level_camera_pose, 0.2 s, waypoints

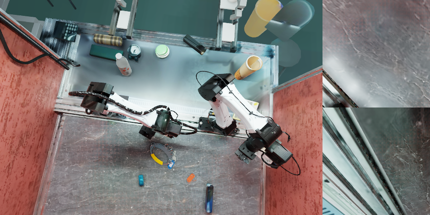R -59 868 84, -24 97 7, -49 -6 -87, 93. L 397 808 -45, 14 95 -27, -71 -9 -70, 92. Camera 949, 0 98 19, 100 0 0
R485717271476597507451494413093 L599702239514595473429491430092

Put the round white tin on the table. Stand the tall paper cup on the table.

R484713281473596504465494407093 L602700248511598485441495419093
